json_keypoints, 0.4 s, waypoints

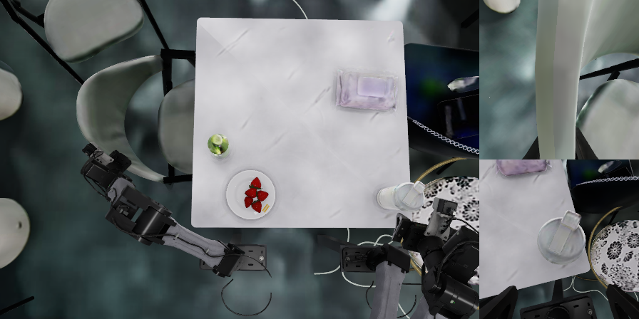R 126 -255 228, 56 -13 -82, -22 -98 1, 92. L 330 645 -79, 59 31 -74, 66 -72 23, 25. Camera 155 191 1136, 14 1 -99, 1 -100 -1
{"right": {"points": [58.4, -239.1, 325.6, 138.0, -200.7, 227.2, 113.3, -309.5, 228.0]}, "left": {"points": [258.9, 608.4, 10.5, 344.7, 629.5, -73.8, 315.3, 661.5, -83.8]}}

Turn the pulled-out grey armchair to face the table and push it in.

{"right": {"points": [59.2, -240.0, 325.0, 138.7, -201.7, 226.3, 113.3, -310.8, 227.0]}, "left": {"points": [233.6, 619.0, -0.7, 316.9, 631.0, -86.7, 306.5, 647.1, -92.3]}}
